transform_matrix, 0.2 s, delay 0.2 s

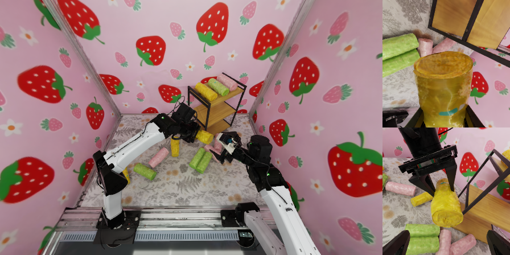R 267 -182 301, 69 65 -31, 72 -59 36, 92. L 346 -91 264, 35 -55 -76, 66 -44 61, 43. Camera -52 -56 799, 64 0 -77, -1 -100 0
right matrix: -0.046 0.723 0.690 0.267 0.472 -0.593 0.652 -0.182 0.880 0.356 -0.314 0.301; gripper: 0.092
left matrix: 0.666 0.660 0.348 0.346 0.716 -0.435 -0.545 -0.091 -0.209 0.612 -0.763 0.264; gripper: 0.043

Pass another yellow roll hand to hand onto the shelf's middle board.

right matrix: -0.018 0.740 0.673 0.268 0.476 -0.585 0.656 -0.180 0.879 0.333 -0.342 0.287
left matrix: 0.657 0.668 0.349 0.346 0.727 -0.441 -0.526 -0.089 -0.197 0.600 -0.775 0.260; gripper: 0.016
